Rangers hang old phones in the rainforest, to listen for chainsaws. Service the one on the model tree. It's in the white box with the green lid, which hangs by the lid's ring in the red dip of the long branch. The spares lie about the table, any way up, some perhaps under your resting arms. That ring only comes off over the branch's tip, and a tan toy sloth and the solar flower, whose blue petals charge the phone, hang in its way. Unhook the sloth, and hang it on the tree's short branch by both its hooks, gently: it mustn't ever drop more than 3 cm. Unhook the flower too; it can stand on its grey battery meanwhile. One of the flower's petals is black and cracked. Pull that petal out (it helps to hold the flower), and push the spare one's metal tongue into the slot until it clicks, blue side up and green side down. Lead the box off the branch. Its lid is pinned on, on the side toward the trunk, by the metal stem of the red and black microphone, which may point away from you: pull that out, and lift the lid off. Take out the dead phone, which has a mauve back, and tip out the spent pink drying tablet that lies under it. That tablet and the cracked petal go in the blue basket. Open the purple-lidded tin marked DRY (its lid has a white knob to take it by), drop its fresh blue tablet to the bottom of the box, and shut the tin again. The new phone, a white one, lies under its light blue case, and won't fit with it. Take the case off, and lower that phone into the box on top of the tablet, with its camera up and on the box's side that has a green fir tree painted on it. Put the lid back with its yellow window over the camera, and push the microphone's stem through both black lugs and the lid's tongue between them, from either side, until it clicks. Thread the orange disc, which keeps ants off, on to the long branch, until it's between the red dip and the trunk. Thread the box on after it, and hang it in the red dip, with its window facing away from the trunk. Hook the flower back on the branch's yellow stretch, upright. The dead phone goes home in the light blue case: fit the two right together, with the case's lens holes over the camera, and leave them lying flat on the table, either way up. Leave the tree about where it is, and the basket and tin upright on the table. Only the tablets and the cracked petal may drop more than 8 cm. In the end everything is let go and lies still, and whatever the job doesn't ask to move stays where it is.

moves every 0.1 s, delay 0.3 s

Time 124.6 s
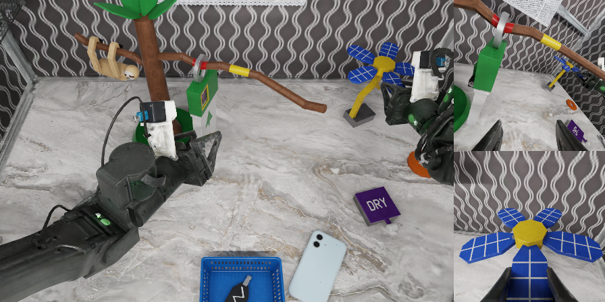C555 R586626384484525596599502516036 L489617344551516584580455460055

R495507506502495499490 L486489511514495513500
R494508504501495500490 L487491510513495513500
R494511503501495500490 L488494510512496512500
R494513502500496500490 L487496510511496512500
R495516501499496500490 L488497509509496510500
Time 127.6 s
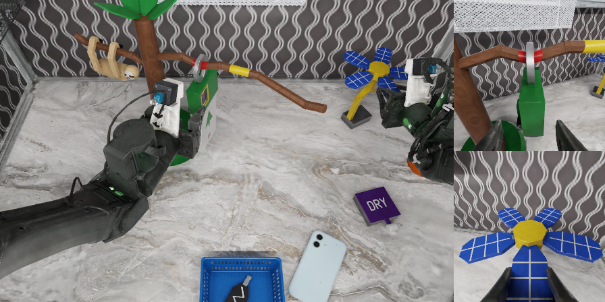C555 R588634388481524595598501519036 L481618362534508594594501466055

L508488511501502496500
L508487511502502496500
L508489511501502497500
L508490512501502497500
L507489509501502497500
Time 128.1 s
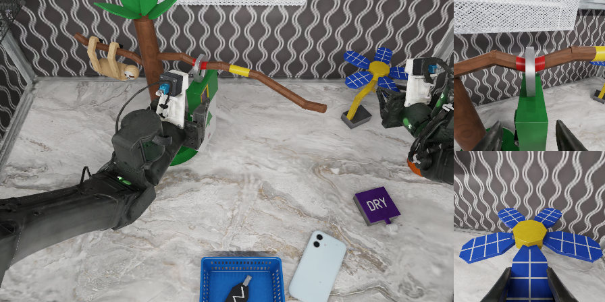C555 R588634388481524595598502519036 L483618367534507594594500465055

L506489507501502497500
L505490504501501497500
L505490503501501497500
L505490503501501497500
L505490503501501497500
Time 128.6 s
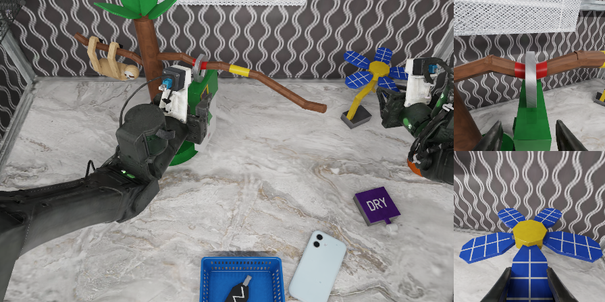C555 R588634388481524595598502519036 L484617369535507594594500465055

L504491503
L503496501
L503501500
L502503499
L502503499
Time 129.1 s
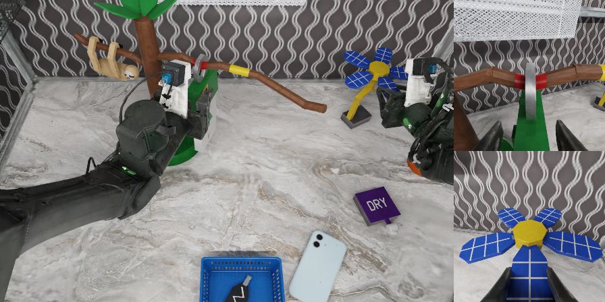C555 R588634388481524595598502519036 L484615370535504594594498465055

L501502499
L501502499
hold
hold
hold
L500500500500500501460
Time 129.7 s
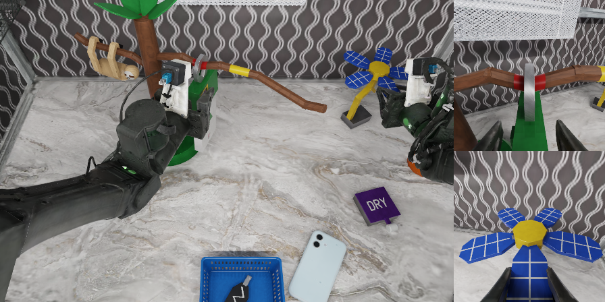C555 R588634388481524595598502519036 L485615370535505593594498465055

L500500500500500501460
L500500500500500500462
L500499500500500500473
L500499500500500500473
L500499500500500500473
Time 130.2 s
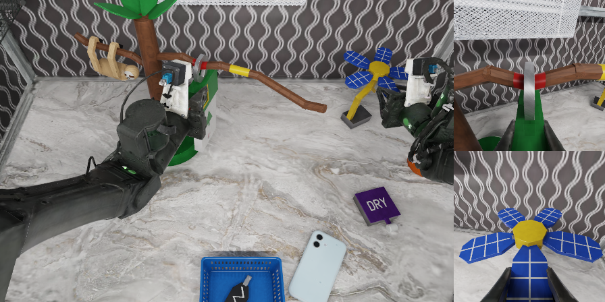C555 R588634388481524595598502519036 L485615370535505593594498465027

L500495500501500500490
L500491501503500501490
L500488501504500501490
L500485501505501502490
L500485501505501502490
L501485500505501501490
L501485500505501501490
L501485500505501501490
L501485500505501501490
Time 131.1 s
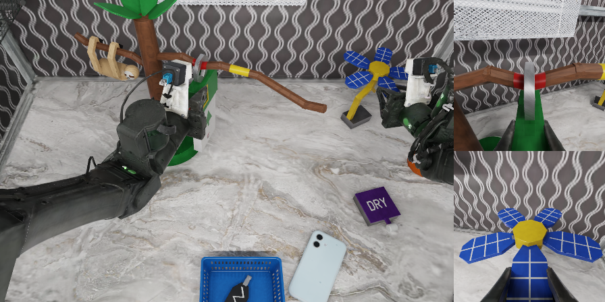C555 R588634388481524595598502519036 L485615370535505593594499465027

L501485500505501500490
L501485500504501500490
L501485500504501499490
L502486500504501499490
L501487499504501498490
L501487499503501498490
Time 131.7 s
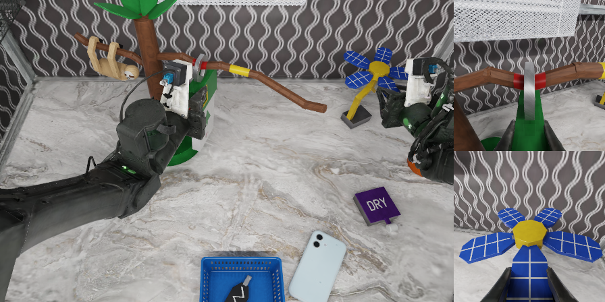C555 R588634388481524595598502519036 L485615370535505593594501465027

L501488499503501498490
L501488499503501498490
L500489499503500498490
L499490499503499497490
L499490499503499497490
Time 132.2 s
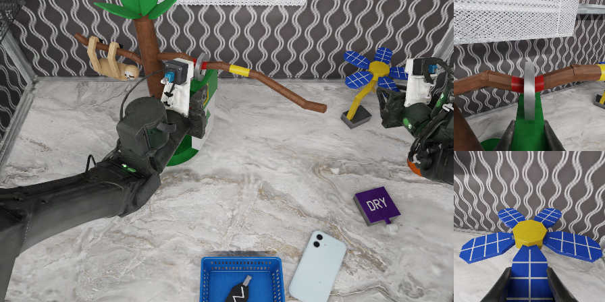C555 R588634388481524595598502519036 L485615371536505593593502464027

L499490499503499498490
L498490500503499498490
L498490500503499498490
L498490500503499498490
L499490500503499498490
L499491500503499498490
L498491500502499498490
L498493500
L498495500
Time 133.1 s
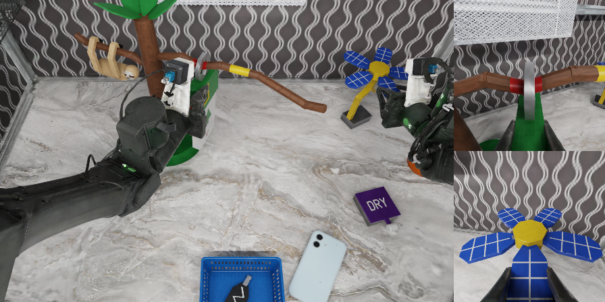C555 R588634388481524595598502519036 L485614371537505593593502463027

L499498501
hold
hold
hold
hold
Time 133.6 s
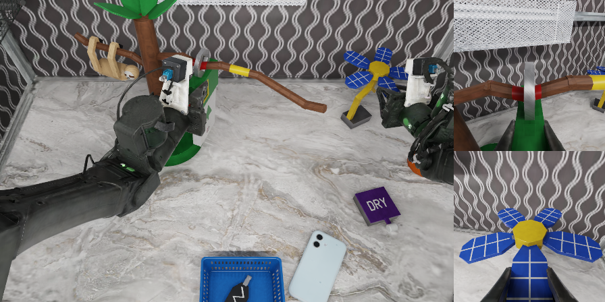C555 R588634388481524595598502519036 L485612370537502593593501463027

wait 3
L502504500
L505508499499500500490
L508507498498501500490
L510506498
L513504496
L515502496499503501490
L517501495499504501490
L518499494499505501490
L519500494499505501490
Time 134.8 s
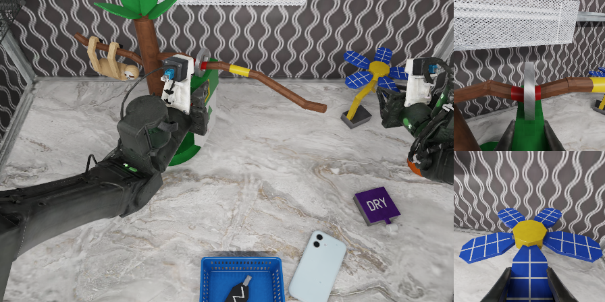C555 R588634388481524595598502519036 L486612370534503594594500466027

L518501494499505501490
L518502494499505501490
L519502493499505501490
L520504493499505502490
L520506494498504502490
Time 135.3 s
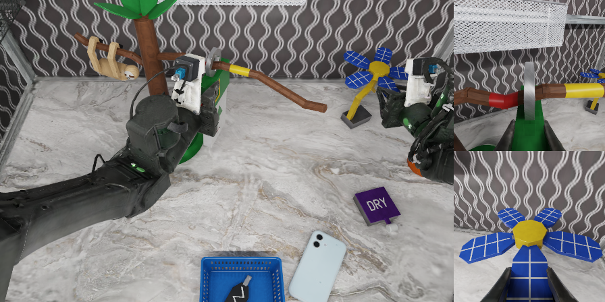C555 R588634388481524595598502519036 L491609368538502593593500462027

L520509494498504502490
L521511494498504502490
L525511493499506502490
L527512492499506502490
L527513493499507502490
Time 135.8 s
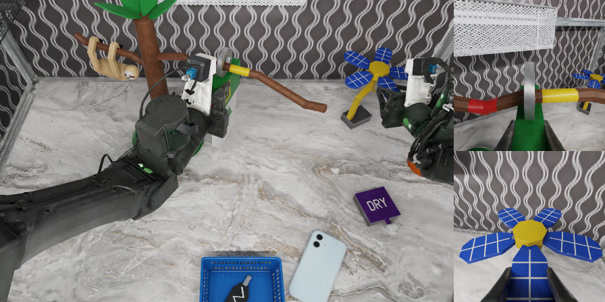C555 R588634388481524595598502519036 L496608366540502592592500460027

L526513493499506502490
L525514494499506502490
L524514494499505502490
L523514494499505502490
L522515494499504502490
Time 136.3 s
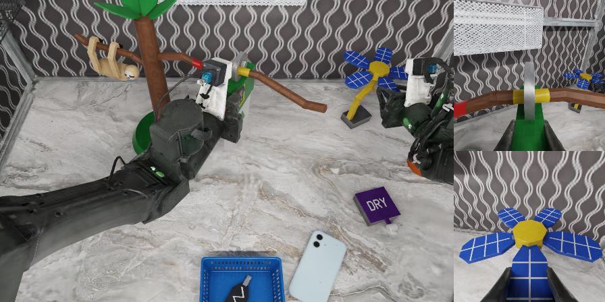C555 R588634388481524595598502519036 L503608364543502590590499457027

L521515492499503502490
L520515490
L519515489499501502490
L522514487
L526514484499503502490
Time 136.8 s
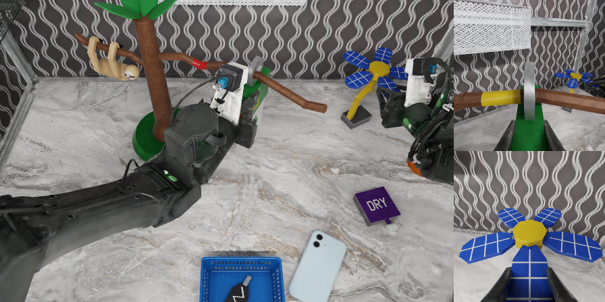C555 R588634388481524595598502519036 L509608361546502589589499454027

L529514481499504502490
L532514478499506501490
L535514476499507502490
L533513477499507501490
L523514486499502502490
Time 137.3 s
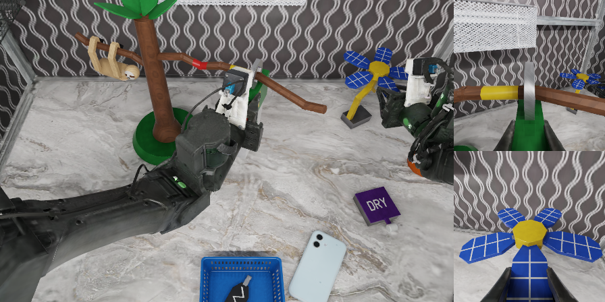C555 R588634388481524595598502519036 L510609359539502592592499461027

L516517491
L514517493498498503490
L513517493498498503490
L516517491498499503490
L517517490498500503490
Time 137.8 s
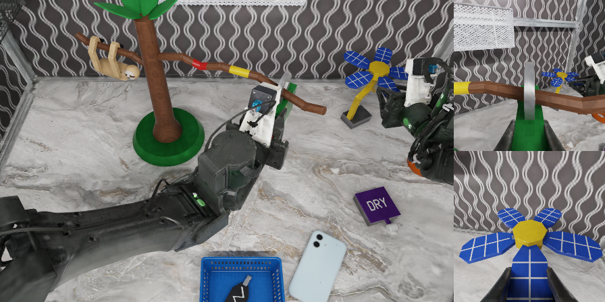C555 R588634388481524595598502519036 L520608351544501590590498456027

L517517490498500503490
L516517491498500503490
L516517491498501504490
L516516491498501504490
L516515491498501504490
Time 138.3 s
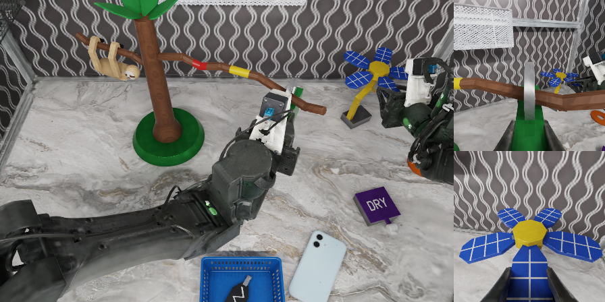C555 R588634388481524595598502519036 L524608348541501591591498459027

L517514490498501504490
L519513489498502504490
L519511488498502504490
L519509488498503504490
L519506488499503503490
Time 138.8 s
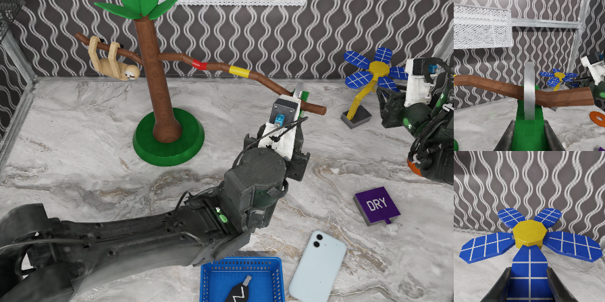C555 R588634388481524595598502519036 L526608345538501593593498462027

L520504488499503503490
L522502486499504502490
L524499484500505502490
L527497482500506501490
L529495480500508501490
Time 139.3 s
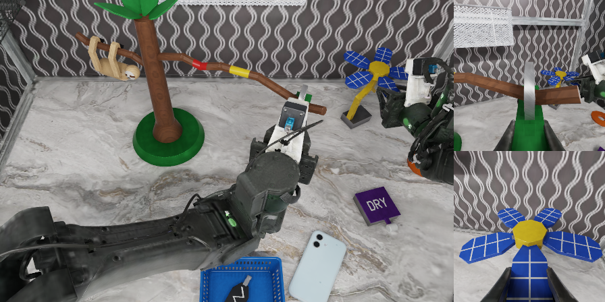C555 R588634388481524595598502519036 L528608344534503594594499466027

L534495477501512500490
L538495475501517499490
L541495474501519498490
L542495474501520498490
L544495472502522499490
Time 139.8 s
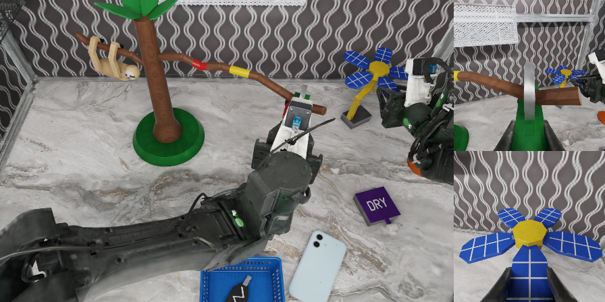C555 R588634388481524595598502519036 L528608344529506596596501471027

L547495471502524499490
L550495469502526499490
L552495468502528499490
L553495467502528499490
L553495467502528499490
L553495467502528499490
L553495467502528499490
L553495467502528499490
L553495467502528499490
L553495467502528499490
L553495467502528499490
L553495467502528499490
L553495467502528499490
L553495467502528499490
L553495467502528499490
L553495467502528499490
L553495467502528499490
L500500500500500500490
hold
L502500499
L503500498
L502502500500503500490
L500503502500504500490
L499506503501508500490
L500508502502513500490
L500510501502517500490
L499512500502518502490
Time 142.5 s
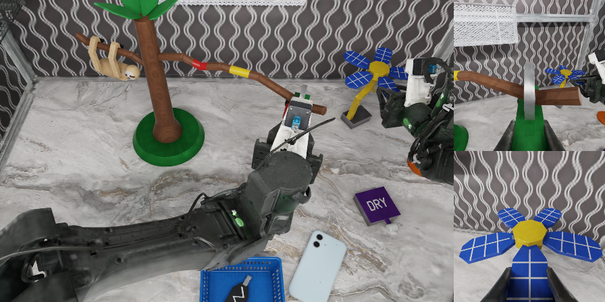C555 R588634388481524595598502519036 L528608344529506596596500471027

L499511499501514503490
L499511497501509504490
L498510497500506504490
L498510496500505504490
L497510496500504504490
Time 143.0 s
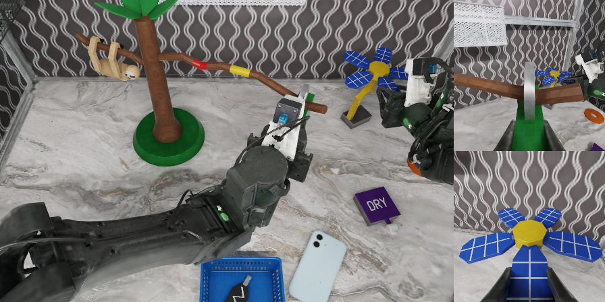C555 R588634388481524595598502519036 L528609345542502591591497458027

L497510496500504504490
L497510497499502504490
L497509500499500503490
L497507502
L497506502
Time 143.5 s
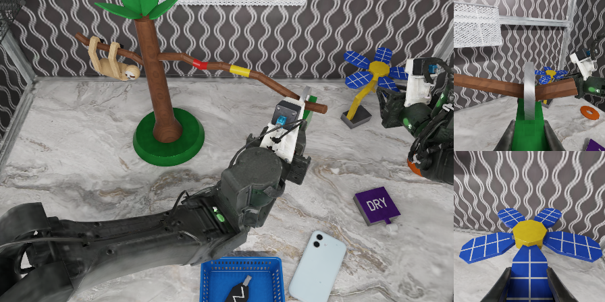C555 R588634388481524595598502519036 L529609344547502588588498453027

L497505502
L498504501
L498503501
L499503501
L499503501
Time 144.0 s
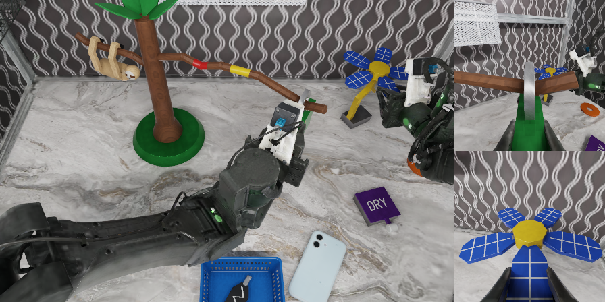C555 R588634388481524595598502519036 L528611344547503588588500453027

L499502500
L500502500
L500502500
L501502500
L501502500
L501502500
L501502500
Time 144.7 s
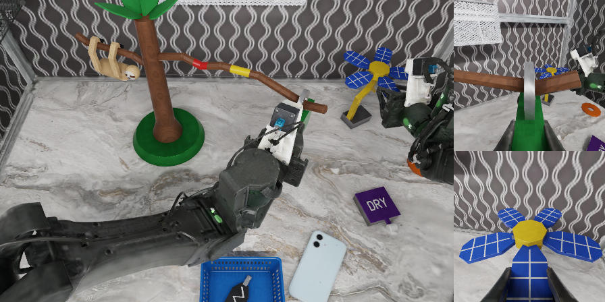C555 R588634388481524595598502519036 L528611344546503589589500454027

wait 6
L503500498
L506500496
L509500494
L510501494
L512499493
L514499491
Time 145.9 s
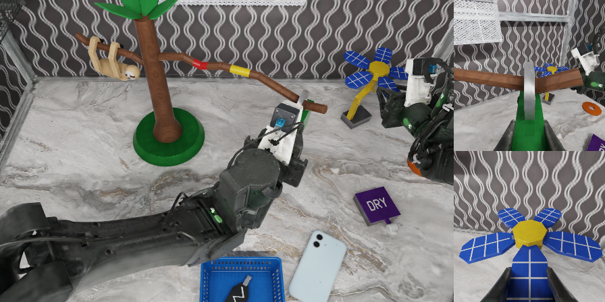C555 R588634388481524595598502519036 L528611344546504589589500454027

L516498490
L516497491
L515496493
L514496493
L514497494
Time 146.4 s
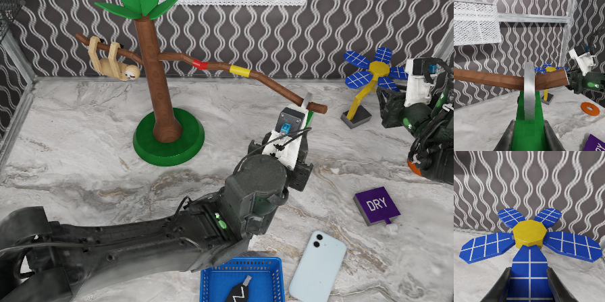C555 R588634388481524595598502519036 L529610342545503589589500455027

L514497494
L514496493
L514496493
L517499492499504501490
L518501492499507501490
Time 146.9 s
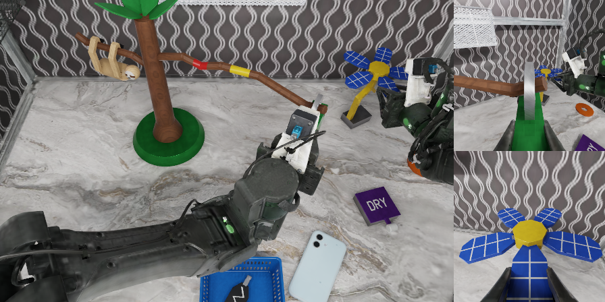C555 R588634388481524595598502519036 L533608339546503589589500454027

L519502493499508501490
L517502494499507501490
L517501494500508500490
L518501493500508499490
L519501492500509499490
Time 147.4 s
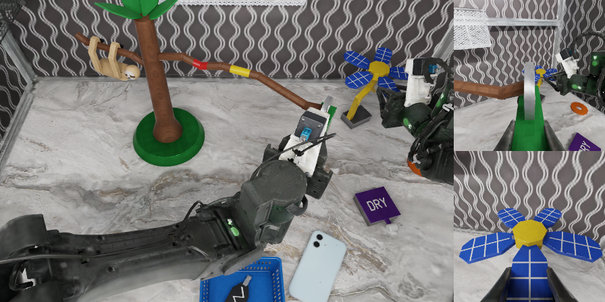C555 R588634388481524595598502519036 L535607337549504587587500451027

L519500492500510499490
L518500493500509499490
L515500494500507499490
L513500496500504499490
L511500497500503499490
